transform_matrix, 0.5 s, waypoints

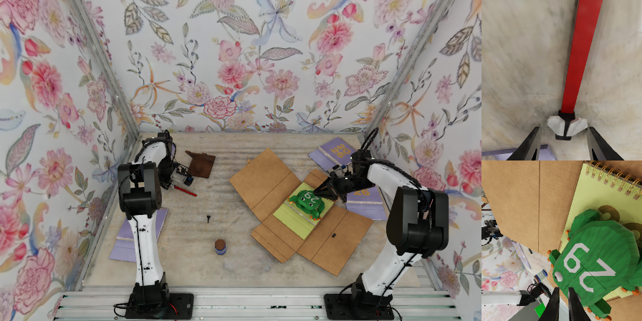R 351 -223 108, 14 71 -69, -33 -62 -71, 8. L 453 363 14, 3 10 -100, -96 29 0, 45. Camera -136 65 878, 64 -1 -77, 0 -100 1
right matrix: 0.934 -0.328 0.144 0.351 -0.328 -0.619 0.714 -0.223 -0.145 -0.714 -0.685 0.108; gripper: 0.008
left matrix: -0.291 -0.956 0.027 0.453 -0.952 0.292 0.095 0.363 -0.099 0.002 -0.995 0.014; gripper: 0.045

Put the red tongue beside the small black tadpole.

right matrix: 0.965 -0.200 0.168 0.361 -0.249 -0.511 0.823 -0.221 -0.079 -0.836 -0.543 0.097; gripper: 0.000
left matrix: -0.291 -0.956 0.028 0.453 -0.951 0.293 0.095 0.363 -0.099 0.001 -0.995 0.014
